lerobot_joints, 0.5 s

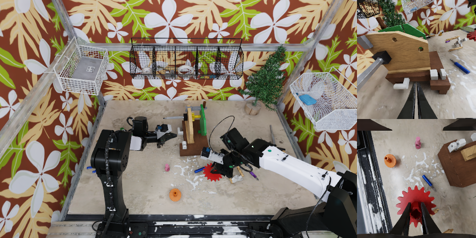R joints 37 80 57 -44 -18 -31, 218 -68 132, 9 48 -87, 96 -28 -5, 20. L joints -6 118 58 27 66 45, 413 100 101, 22 -95 -22, -95 -16 -25, 0. Camera -125 85 874, 64 -1 -77, -1 -100 0
{"right_j1.pos": 37.1, "right_j2.pos": 80.0, "right_j3.pos": 57.1, "right_j4.pos": -43.6, "right_j5.pos": -18.5, "right_j6.pos": -31.2, "right_grip.pos": 22, "left_j1.pos": -6.1, "left_j2.pos": 117.8, "left_j3.pos": 57.6, "left_j4.pos": 26.9, "left_j5.pos": 66.3, "left_j6.pos": 44.9, "left_grip.pos": 0}

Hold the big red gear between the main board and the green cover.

{"right_j1.pos": 19.6, "right_j2.pos": 90.0, "right_j3.pos": 84.9, "right_j4.pos": -71.6, "right_j5.pos": -29.7, "right_j6.pos": -41.7, "right_grip.pos": 0, "left_j1.pos": -16.6, "left_j2.pos": 102.5, "left_j3.pos": 51.2, "left_j4.pos": 34.3, "left_j5.pos": 73.5, "left_j6.pos": 80.3, "left_grip.pos": 0}
